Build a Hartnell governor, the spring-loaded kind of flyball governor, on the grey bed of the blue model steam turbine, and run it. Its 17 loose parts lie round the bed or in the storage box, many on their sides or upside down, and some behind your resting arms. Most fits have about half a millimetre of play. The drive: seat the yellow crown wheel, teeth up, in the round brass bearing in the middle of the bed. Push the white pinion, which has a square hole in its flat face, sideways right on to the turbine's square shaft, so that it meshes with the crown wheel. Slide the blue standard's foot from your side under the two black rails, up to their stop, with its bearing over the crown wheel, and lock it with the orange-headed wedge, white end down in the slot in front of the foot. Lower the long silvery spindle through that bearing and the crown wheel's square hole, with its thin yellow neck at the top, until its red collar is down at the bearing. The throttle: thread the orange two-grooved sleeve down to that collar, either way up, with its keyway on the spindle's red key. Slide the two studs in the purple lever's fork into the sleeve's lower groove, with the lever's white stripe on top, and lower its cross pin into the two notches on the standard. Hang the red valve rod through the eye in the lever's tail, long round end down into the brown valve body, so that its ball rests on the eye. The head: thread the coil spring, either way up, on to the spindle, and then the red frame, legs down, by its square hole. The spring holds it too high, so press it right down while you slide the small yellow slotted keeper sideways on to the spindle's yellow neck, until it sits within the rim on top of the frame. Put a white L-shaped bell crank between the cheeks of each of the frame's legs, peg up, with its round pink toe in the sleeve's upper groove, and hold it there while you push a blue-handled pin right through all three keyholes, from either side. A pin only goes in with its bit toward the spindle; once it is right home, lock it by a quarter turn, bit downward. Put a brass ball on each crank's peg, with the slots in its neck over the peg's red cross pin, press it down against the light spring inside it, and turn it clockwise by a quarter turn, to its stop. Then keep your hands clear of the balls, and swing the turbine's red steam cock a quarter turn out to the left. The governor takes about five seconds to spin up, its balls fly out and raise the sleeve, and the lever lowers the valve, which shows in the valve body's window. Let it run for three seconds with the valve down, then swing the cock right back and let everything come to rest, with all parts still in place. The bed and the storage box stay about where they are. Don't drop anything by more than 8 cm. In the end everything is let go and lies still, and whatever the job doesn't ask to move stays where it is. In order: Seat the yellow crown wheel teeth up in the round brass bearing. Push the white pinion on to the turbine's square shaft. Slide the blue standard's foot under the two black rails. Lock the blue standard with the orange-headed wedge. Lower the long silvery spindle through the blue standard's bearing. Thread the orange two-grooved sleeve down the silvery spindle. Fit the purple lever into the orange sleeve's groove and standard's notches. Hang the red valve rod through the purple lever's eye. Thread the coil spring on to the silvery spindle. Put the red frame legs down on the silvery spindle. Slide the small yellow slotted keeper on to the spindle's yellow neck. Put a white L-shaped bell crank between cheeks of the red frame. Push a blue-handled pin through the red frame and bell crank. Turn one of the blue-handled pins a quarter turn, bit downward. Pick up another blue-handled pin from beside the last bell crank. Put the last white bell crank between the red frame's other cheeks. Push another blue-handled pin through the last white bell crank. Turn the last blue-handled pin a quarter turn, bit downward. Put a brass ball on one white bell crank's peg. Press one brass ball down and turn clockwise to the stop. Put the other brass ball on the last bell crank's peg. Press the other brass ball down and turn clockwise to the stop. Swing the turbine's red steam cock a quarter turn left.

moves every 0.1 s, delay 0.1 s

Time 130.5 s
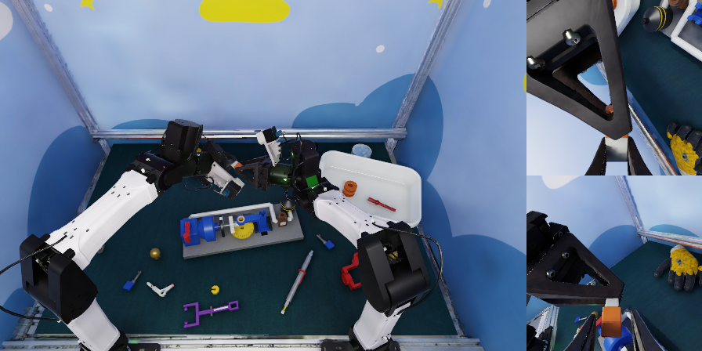C550 R484653384406513530533548582030 L480651389558557559448581473018

R534490488
R528491482508497499500 L496503496493499499490
R522496477515496498500 L491507491485499497490
R512501475520495497500 L489510486480499496490
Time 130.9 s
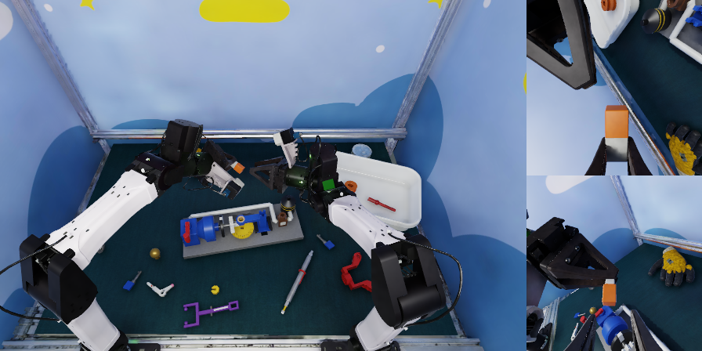C550 R494650382406511533535544583030 L480651388558558557448580471018

R505499476525494497500 L487514484476499495490
R501495479528494498500 L489519480473499495490
R499492480530495498500 L491521478472500494490
R499492480531496498500 L494522477471500493490
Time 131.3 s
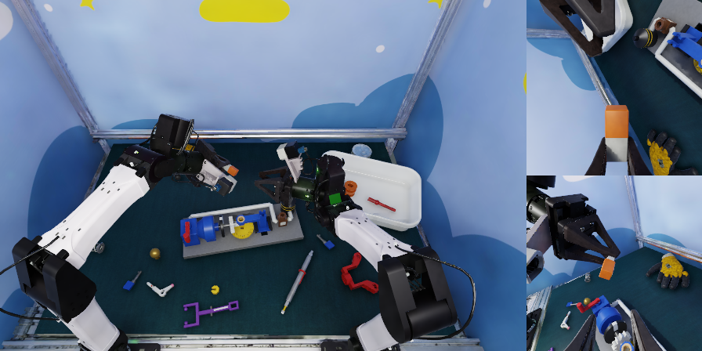C550 R497653375406508532533527591030 L476650383561564547454577455018

R498491479532496499500 L495523477470500493490
R496491477532496499500 L498520478470501492490
R495491477532496499500 L500518478470501492490
R495490477532497499500 L501517478470501491490
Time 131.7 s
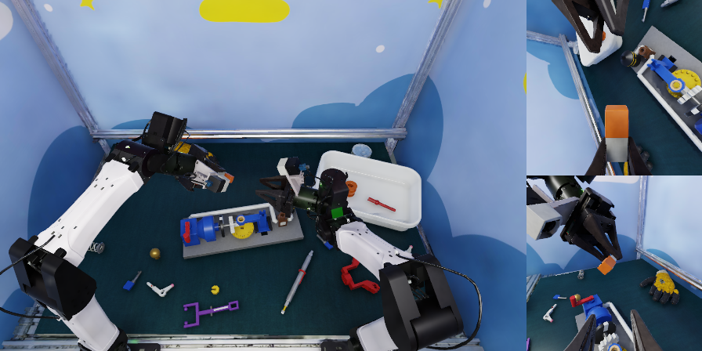C550 R497653369405501531531501595030 L473652377566568533461568439018

R495490477532498499500 L502516477471502490490
R497491484524499500500 L503515483477502492490
R494491487521499500500 L504512485479502492490
R493492490518500500500 L505511488481502493490
